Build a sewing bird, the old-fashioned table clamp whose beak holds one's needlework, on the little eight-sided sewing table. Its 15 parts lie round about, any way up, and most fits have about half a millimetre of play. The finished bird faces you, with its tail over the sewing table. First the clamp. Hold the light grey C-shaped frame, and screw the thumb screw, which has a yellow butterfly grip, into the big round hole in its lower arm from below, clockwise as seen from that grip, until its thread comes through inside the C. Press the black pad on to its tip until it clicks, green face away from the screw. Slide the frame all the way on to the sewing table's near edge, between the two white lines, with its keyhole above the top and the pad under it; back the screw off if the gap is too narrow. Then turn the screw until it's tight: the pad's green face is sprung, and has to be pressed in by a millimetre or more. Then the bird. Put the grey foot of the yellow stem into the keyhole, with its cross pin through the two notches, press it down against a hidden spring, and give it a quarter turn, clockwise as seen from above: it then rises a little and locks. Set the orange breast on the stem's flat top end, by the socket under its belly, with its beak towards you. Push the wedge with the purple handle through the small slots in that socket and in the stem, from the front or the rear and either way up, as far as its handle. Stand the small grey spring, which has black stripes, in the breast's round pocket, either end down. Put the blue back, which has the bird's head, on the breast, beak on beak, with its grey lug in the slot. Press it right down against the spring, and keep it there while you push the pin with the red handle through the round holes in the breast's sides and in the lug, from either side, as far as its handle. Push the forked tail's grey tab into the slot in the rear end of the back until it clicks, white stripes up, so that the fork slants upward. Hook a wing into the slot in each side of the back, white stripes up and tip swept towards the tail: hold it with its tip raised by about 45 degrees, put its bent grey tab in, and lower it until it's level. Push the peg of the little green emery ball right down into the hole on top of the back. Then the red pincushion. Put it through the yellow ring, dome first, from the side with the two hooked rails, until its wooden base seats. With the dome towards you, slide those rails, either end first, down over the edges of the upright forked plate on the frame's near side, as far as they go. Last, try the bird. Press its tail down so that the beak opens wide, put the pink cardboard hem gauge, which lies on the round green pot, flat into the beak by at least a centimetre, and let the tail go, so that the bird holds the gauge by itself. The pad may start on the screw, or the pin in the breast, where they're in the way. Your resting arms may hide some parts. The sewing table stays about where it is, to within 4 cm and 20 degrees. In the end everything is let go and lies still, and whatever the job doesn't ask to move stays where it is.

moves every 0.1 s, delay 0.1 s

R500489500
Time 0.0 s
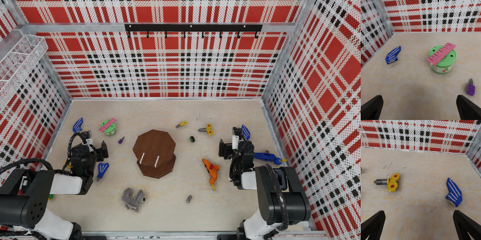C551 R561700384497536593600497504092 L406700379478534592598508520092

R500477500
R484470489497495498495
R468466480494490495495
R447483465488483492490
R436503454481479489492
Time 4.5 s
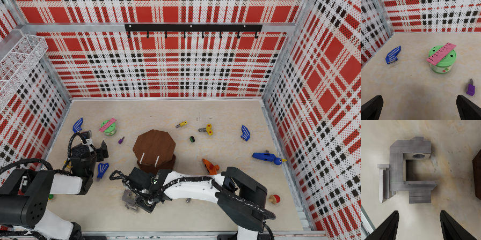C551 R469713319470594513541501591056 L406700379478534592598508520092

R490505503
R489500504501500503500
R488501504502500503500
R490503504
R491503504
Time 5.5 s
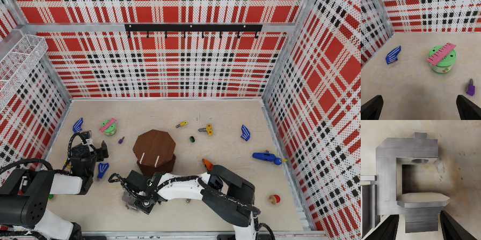C551 R467719320470595513542501591056 L406700379478534592598508520092

R495497503
R495497503
R495497503
R495497503
R495497503
R495496503
R496496503
R497497502
R498497502
R498497502
R497497501
R498497501
R498497502
R498498501
R497497501
R498497502
R498497501
R498498501
R498497501
R498497501
R498497501
R498498501
R498498501
R498497501
R498498501
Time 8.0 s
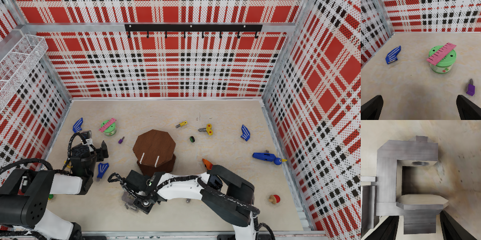C551 R466719320469594513542501591056 L406700379478534592598508520092

R499498501
hold
hold
hold
R501500500500500500460
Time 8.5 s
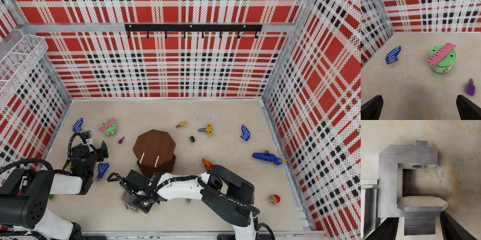C551 R465718320468594513542501591056 L406700379478534592598508520092

R501500500500500500460
R501500500500500500464
R501500500500500499471
R502500500500500499470
R501500500500500499470
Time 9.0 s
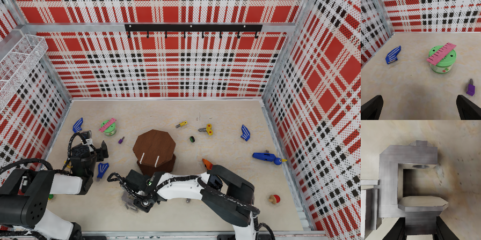C551 R465718320468594513541501591031 L406700379478534592598508520092

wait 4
R502490500 L505488495499501495495
R502481500 L511477490497501490495
R505461498 L517461485496502483490
R506442498 L522452484495502479493
R506422504500502508490 L527453480491503475488
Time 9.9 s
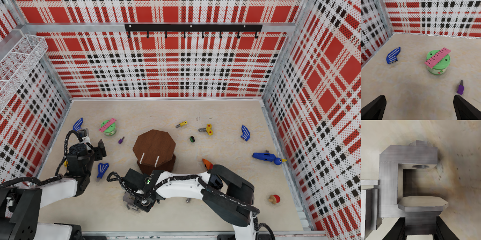C551 R468715319474596511542501591031 L408688376483535592598496520081

R505408510499504515490 L529460474486504473491
R495415529496507525490 L532460468483505469485
R485428544492510531490 L534455463481505467489
R475440554491510536490 L537450460481506464489
R465441555491508540490 L539447458481506463494
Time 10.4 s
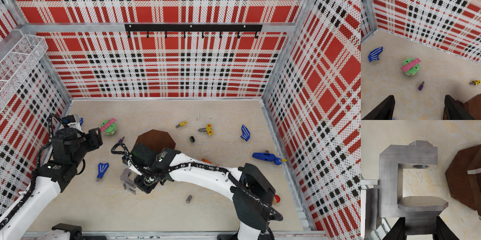C551 R468689333454588512552515584031 L420662369504544590591462515060

R455436554494504544490 L539447457480506463500
R450432556497502546490 L539447456480506463500
R452431553500499544490 L532470473483504471500
R455429551503498542490 L527496491485503480500
R462433540506496536490 L518518503487501489500
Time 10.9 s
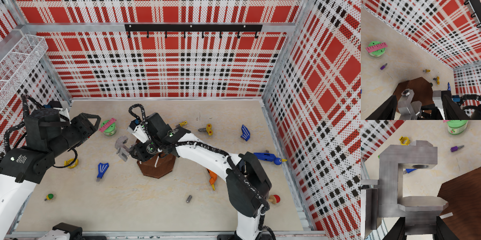C551 R456677356425564512550544575031 L433639359528549583571431516057

R468438531507495531490 L513516506492501494500
R477448516507494524490 L507507504497500496500
R483456507507494518490 L504497499501500497500
R489462502507495514490 L503496499
R491465502507496512490 L503495499
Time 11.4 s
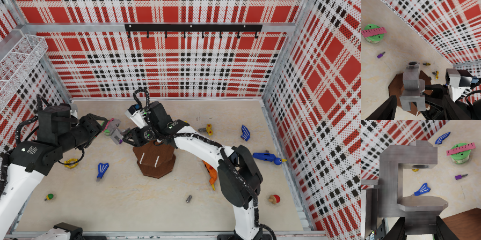C551 R450669363414550512541552575031 L435645361530555578568431523057

R492467503507497511490 L503495499
R492468503508497511490 L503495499
R493468503508497511490 L503495499
R493468503508496511490 L502495499
R493469502507496510490 L502495500
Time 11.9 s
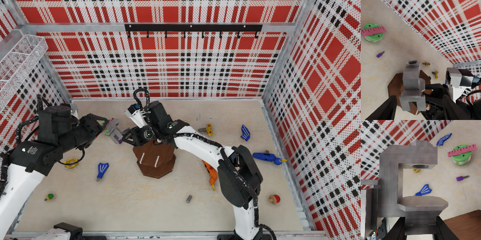C551 R450669363414549512540552575031 L436645361530555578568430523057

R493470502507497510490 L501495500
R493470502507497510490 L501495500
R494470502507497510490 L501496499
R494470503508497510490 L501496499
R494470502508497510490 L501495499
R494470502508497510490 L501494499
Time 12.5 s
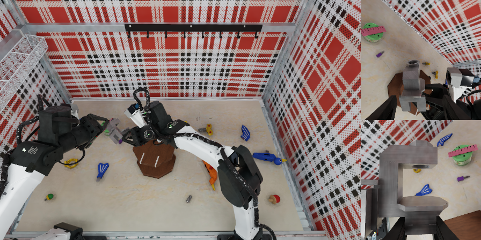C551 R450669363414549512540552575031 L436646361530555578568430523057

R494470502507497509490 L501494500
R494471502507497509490 L501494499
R494471502507497509490 L501494499
R494471502507497509490 L501494499
R494470502507497509490 L501494499
R494471502507497509490 L501494499
R494472502507497509490 L501495500
R495474502507497509490 L500496500
R495474502507497508490
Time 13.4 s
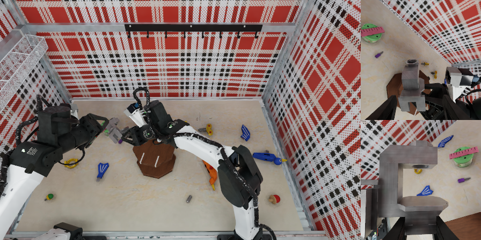C551 R449667363413548511539552576031 L436644361531554578567429522057

R495475502506498508490
R496476503506498508490
R496476502506498508490
R496476502506498507490 L502503505
R496476502506498507490 L503507510
R496477502506498507490 L505509513
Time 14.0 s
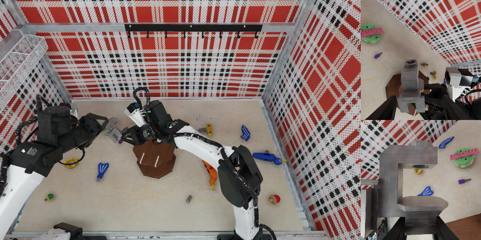C551 R449667363413547511538552576031 L436644362531553579567429521057

R496477502506498507490 L506510515
R496477502506498507490 L505509513
R496477502506498507490 L504508511
R496477502506498507490 L504507510
R497478502506498507490 L504507511
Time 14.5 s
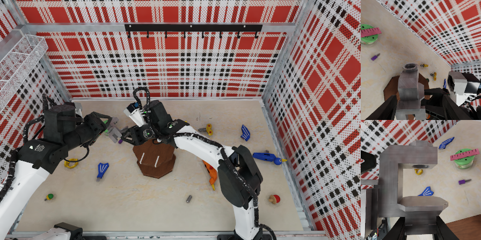C551 R449666363412546511537552577031 L438647365532553579567429521057

R498481502505499506490 L504507509500500500500
R500486501504499504490 L503508509
R500489500503500502490 L503507508
R501490500 L503505507
R501491500 L502505506
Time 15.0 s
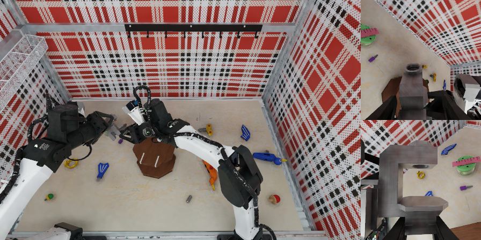C551 R448664364410542512534551579031 L439648367532552579567428520057

R501491500 L502505504
R501492499 L501505503
R501492500 L501506503
R501492500 L501506503
R501492499 L501506503
R501492499 L501506503
R502492499 L501506503
R502492500 L501505502
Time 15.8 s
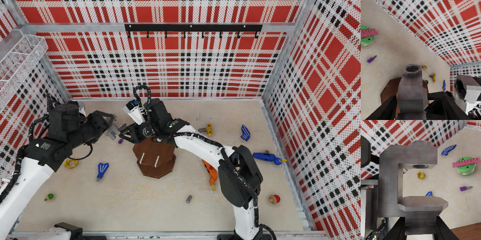C551 R448663364410542512534551579031 L439648368532552579567428520057

R502492500 L500504502
R501492499 L500503502
R501492499 L500503502
R502492499 L500504502
R502492499 L500503502
R501492499 L500503502
R502492500 L500503502
R502492499 L500503502
R502492500 L500503502
R502492499 L500503502
R501492499
R502493500
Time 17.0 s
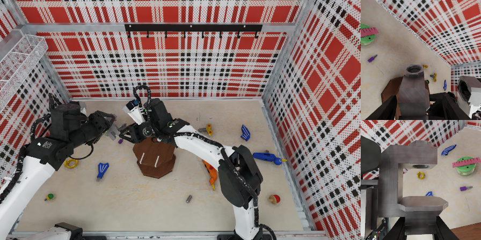C551 R448663364410542512534551579031 L439649368532553579567429520057

R502493500
R502492499
R501492499
R502492499 L500499500500500500460
R502492499 L500500500500500500460
R501493499 L501498500501500500463
R501495498 L503497499501501500468
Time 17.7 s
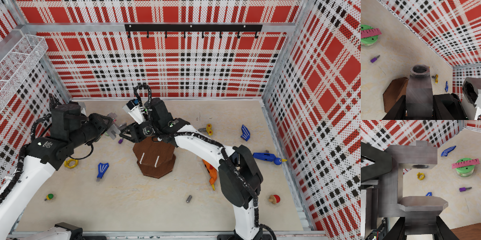C551 R448663365410542512534551579031 L438650369530554579567429522033

R501495497 L503497499501501500468
R501495497 L503497499501501499468
R501495497 L503497499
R501495497 L503497499
R501495497 L503497499
R501495498 L503497499
R501495498 L503497499
R502495499 L503497499
R502495499 L502497499
R502495499 L502497499
R502495499 L502497499
R502495499 L502497499
R502495499 L502497499
R502495499 L502498499
R502496499 L502498499
R501496499 L502498499
R500497499
R500498498
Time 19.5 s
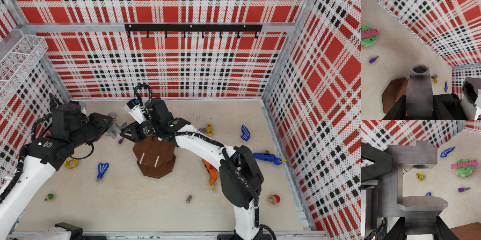C551 R448662365410542513535550579031 L439649369530552580567429521033

R500497498
R500497498
R500497498
R500498498
R500498499
R500498499
R499498499
R499498499
R499498499
R499498499 L500500499500501500524
R499498499 L500500499500501500524
R499498499 L500500499500501500521
L497501500
L496501501
L495501501
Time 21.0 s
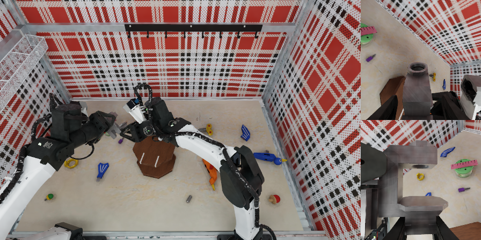C551 R448662365410542513534550580031 L440649368533552579567428520055

L492496492
L488490483
L485485476
L483484473499498502500
L487490482498498503500
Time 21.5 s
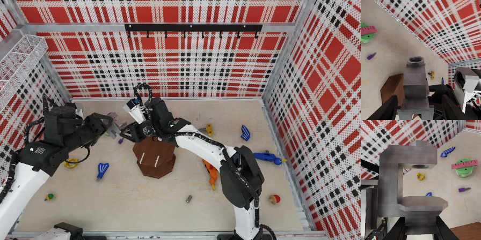C551 R448662365410542513534550579031 L439644362534550579566427518055

L489497491498498503500
L492504498497498503500
L493506500497498503500
L493504501498498503500
L493503502499498503500
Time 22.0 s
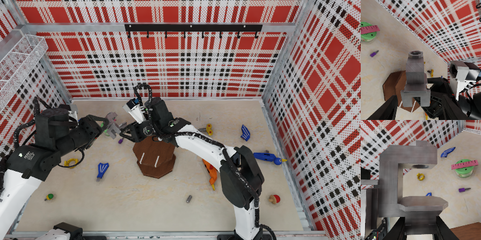C551 R448661365410541513534550579031 L438643359534551579566427519055

L493502502499498503500
L493502502499498503500
L493501503499498503500
L493501503499498503500
L494501503500498502500
L494501503500498503500
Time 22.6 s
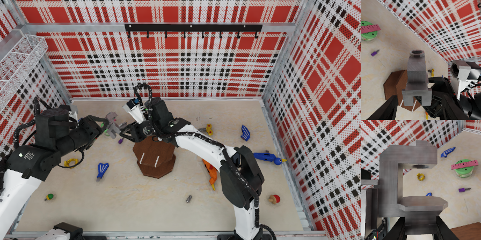C551 R448661365410541513534550579030 L438643359534552579566428519055

L494501503500498502500
L494501503500498502500
L494501503500498502500
L493501503500498503500
L494500503500498502500
L494500503
L495501503
L495501503
L495500503
L495500503
L495501503
L496501502
L496500502
R505509488 L496500502
R509518476 L496500502
R516536456498502496490 L496500502
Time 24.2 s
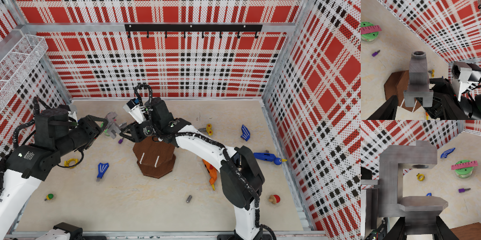C551 R450662362410541514534550580030 L437643359533552579566428520055

R517548444497503492490 L496501502
R514554445497508483490 L496500502
R510555453497513476490 L497501502
R509550466497516473490 L497501502
R515553474496517471490 L498500502
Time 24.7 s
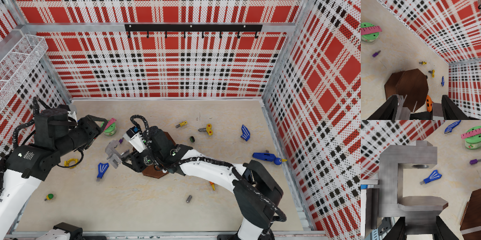C551 R451676339418555516545544577030 L437643359533552579566428520055

R525560473494519467490 L498500502
R530562468494520464490 L498500502
R539562455494521461490 L498501502
R546561446494521459490 L498501502
R555563445494521460490 L498501501
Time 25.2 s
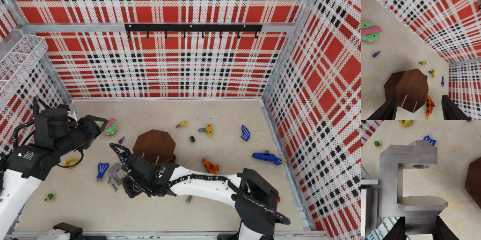C551 R455690320444580524569529566030 L437643359533552579567428520055

R562564449495521460490 L498501501
R555562471498518467490 L498501501
R545560490500514474490 L498501501
R537553504502511480490 L498501501
R533547509503508483490
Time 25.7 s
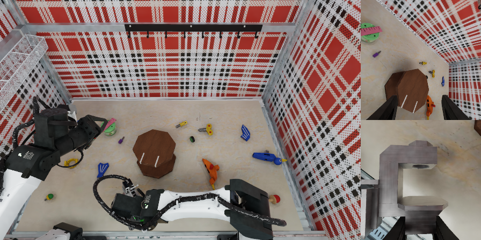C551 R465704304468592524582514555030 L436643359533552579567428520055

R526537508503506486490
R522529507503504488490
R522526507503503488490
R524526506503503488490
R525526506502503487490
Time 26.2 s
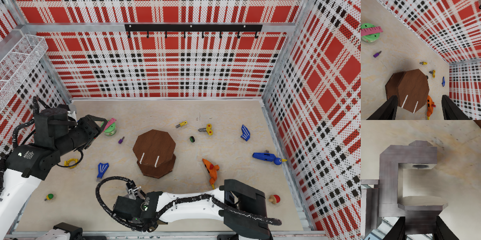C551 R465707305469592525584514553030 L436644359532552579567428520055

R526526506502503486490
R525526505502503486490
R525526506502503486490
R525525505502503486490
R525525506502503486490
R525525506502503486490
R525525506502502486490
R525525506502502486490
R525526505502502486490
R525525506502503486490
R525525506502503486490
R525525506502503486490
R525526505502502486490
R525526506502502486490
R525525506502502486490
R525525505502503486490
R525525505502503486490
R525525506502503486490
R525525506502502486490
R525525506502502486490
R525526505502502486490
R525525506502502486490
R525525506502503486490
R525526505502503486490
R525525505502502486490
R525525506502502486490
R525525506502502486490
R525526506502502486490
R525526505502502486490
R525525505502502486490
R525526506502503486490
R525525505502502486490
R525525506502502486490
R525525505502502486490
R525525506502502486490
R525525506502502486490
R525525505502502486490
R525526505502502486490
R525526506502502486490
R525525506502502486490
R525525505502502486490
R525525505502502486490
R525525505502502486490
R525525506502502486490
R525526506502503486490
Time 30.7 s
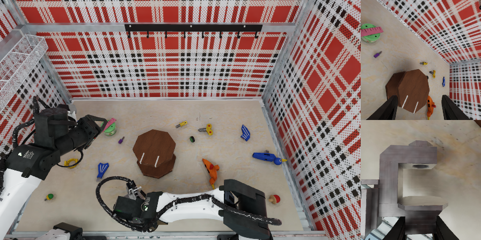C551 R465707305470592525584513552030 L436644359532552579567429520055

R524523505502502487490
R524520504502502488490
R523519504502502489490
R523519504502502489490
R522518504502502489490
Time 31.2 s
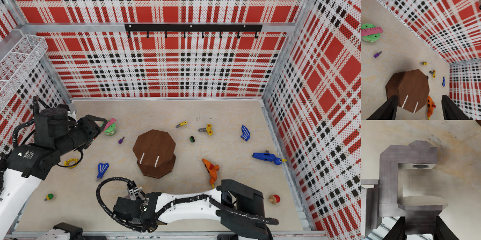C551 R466709305472592526584511552030 L436644359532552579567429520055

R521517504501502489490
R521517504501502490490
R521521504501502490490
R520525504502502490490
R520524504502502490490
R518524504502502491490
R517524504502502491490
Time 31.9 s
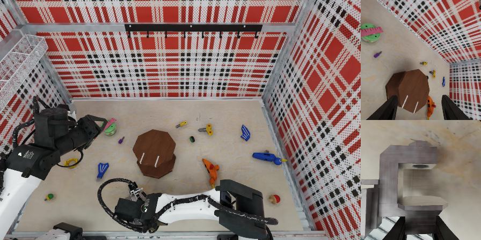C551 R467711305473593526585510552030 L436644359532552579567429520055

R517524504502502491490
R517525504502502491490
R518525503502502491490
R518524503502502491490
R518523504502502491490
